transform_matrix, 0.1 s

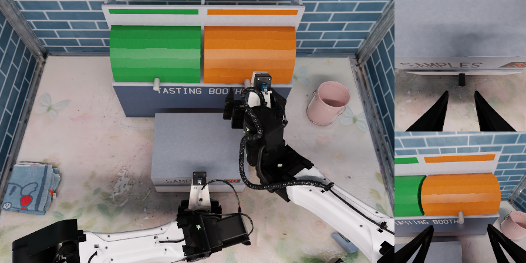R 418 -126 253, 97 0 -23, -1 -100 -2, 93. L 197 -3 78, 66 0 -75, 1 -100 0, 46. Camera 2 -4 867, 45 1 -89, 1 -100 -1
right matrix: 0.229 -0.006 0.973 0.418 -0.018 -1.000 -0.002 -0.126 0.973 -0.017 -0.229 0.253; gripper: 0.093
left matrix: 0.749 0.007 0.663 0.197 0.006 -1.000 0.004 -0.003 0.663 0.001 -0.749 0.078; gripper: 0.046

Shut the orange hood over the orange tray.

right matrix: 0.269 -0.007 0.963 0.411 0.000 -1.000 -0.007 -0.129 0.963 0.002 -0.269 0.241; gripper: 0.094
left matrix: 0.748 0.007 0.664 0.198 0.007 -1.000 0.004 -0.003 0.664 0.002 -0.748 0.078
